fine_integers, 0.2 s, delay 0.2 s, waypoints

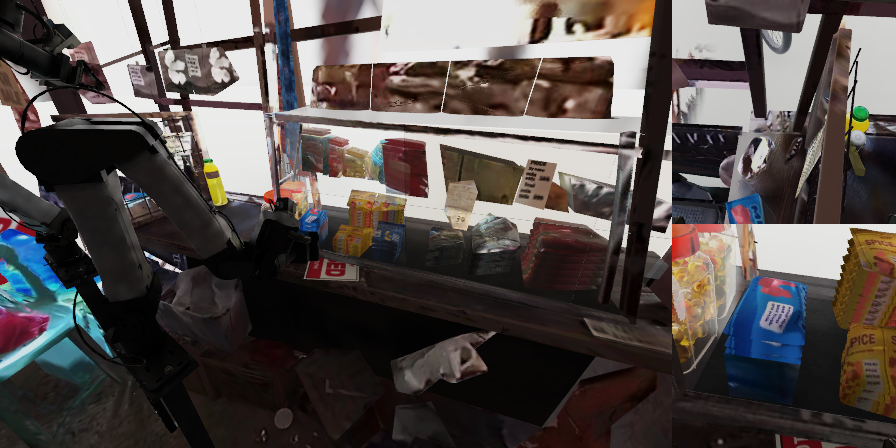R 354 -307 101, 89 36 -27, 40 -91 10, 92. L 223 324 436, 79 28 -54, 34 -94 0, 92. Camera -56 -716 469, 71 50 -50, 58 -82 -1
35416,-30736,10124,-23069,-5756,-17843,9220,22287,32376,43648,-25849,-4490,-14063,9220

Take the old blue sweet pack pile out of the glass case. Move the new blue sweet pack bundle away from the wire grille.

38561,-29121,5124,-22512,-5471,-17440,8602,20214,37035,43648,-26360,-3032,-14387,9220
